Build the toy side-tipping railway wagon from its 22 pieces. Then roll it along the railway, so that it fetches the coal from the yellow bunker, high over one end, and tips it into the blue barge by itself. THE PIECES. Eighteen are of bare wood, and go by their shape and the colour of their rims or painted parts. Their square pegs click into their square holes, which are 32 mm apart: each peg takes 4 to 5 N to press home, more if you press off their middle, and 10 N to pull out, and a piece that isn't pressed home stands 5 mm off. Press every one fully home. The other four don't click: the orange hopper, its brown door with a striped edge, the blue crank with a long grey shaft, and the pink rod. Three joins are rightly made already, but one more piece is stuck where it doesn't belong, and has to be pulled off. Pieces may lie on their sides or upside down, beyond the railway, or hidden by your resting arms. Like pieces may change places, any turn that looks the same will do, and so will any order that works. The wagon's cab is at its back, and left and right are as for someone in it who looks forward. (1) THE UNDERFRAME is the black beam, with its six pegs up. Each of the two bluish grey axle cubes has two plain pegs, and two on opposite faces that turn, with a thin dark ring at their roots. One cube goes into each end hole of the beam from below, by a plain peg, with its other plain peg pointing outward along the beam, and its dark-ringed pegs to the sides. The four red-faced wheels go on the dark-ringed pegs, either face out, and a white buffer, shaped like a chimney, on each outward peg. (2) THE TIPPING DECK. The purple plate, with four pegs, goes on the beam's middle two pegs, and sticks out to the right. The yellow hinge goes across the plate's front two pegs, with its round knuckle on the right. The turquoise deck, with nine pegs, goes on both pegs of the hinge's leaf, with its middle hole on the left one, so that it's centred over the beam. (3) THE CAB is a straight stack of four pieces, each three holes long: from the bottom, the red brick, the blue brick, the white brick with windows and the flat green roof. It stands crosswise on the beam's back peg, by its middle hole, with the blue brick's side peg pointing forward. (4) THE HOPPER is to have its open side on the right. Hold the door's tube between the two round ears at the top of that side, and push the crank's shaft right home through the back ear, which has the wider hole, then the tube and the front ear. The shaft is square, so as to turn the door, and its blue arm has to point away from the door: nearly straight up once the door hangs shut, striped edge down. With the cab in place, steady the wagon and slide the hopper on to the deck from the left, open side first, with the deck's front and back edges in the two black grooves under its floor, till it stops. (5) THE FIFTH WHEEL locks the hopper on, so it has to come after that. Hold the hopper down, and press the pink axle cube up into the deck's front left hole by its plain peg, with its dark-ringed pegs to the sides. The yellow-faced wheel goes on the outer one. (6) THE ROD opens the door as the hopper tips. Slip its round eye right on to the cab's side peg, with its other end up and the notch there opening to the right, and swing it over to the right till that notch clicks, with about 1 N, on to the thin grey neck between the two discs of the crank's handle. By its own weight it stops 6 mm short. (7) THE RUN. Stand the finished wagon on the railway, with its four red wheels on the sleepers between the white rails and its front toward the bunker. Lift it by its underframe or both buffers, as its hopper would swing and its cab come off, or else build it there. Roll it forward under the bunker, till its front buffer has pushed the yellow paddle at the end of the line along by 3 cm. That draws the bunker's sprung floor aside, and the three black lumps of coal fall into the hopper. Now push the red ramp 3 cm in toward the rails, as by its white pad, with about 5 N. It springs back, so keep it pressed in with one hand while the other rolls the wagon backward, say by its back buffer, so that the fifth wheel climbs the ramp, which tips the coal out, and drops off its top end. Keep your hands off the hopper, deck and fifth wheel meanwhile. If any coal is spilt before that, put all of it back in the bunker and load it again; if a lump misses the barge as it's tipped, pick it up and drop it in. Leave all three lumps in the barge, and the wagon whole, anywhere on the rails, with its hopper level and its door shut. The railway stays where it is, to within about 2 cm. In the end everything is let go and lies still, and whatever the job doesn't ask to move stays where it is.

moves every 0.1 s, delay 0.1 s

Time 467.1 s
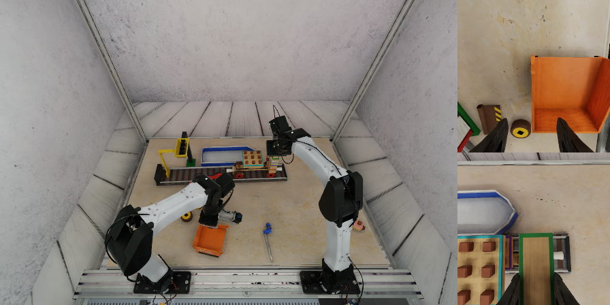C548 R552676405497585553600501504031 L482696330499600500478500402052

R518605419448499489490
R520606416447499487490
R522607413446498486490
R516579440461498490490
R509552466477499494490
R504522485490500497490
R500491503504500501490
R500495502
R500496501
R500497501
R500497501
R500497501
R500497501
R500497501
R500497501
R500497501
R500497501
R500497502
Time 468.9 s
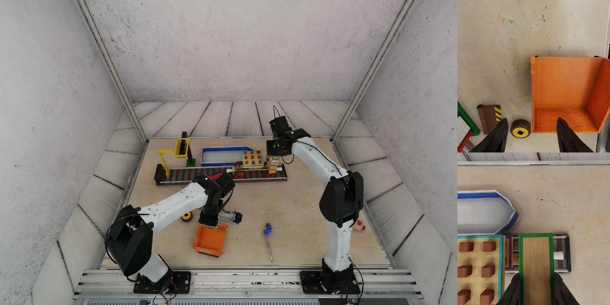C548 R552676405496585553600501505031 L482696330499600500478500402052

R500497502
R500497502
R500497501
R500497501
R500497501
R500497501
R500497501
R500498501
R500497501
R500498501
R500498501
R500498501
R500498501
R500498501
R500496502
R500493503502500501490
R500493504
R499493504
R500493504
R500493504
R500493503
R500493503
R500493504
R500493504
R500493504
R500493504
R500493504
R500493504
R500494503
R499494503
R499494502
R499494502
R499494502
R499494502
R499494502
R499494503
R499494503
R500494503
R499494503
R499494503
R499494503
R499494503
R499494502
R499494502502500500527
R499494503502500501527
R500494503502500501524
R498492507504500501500
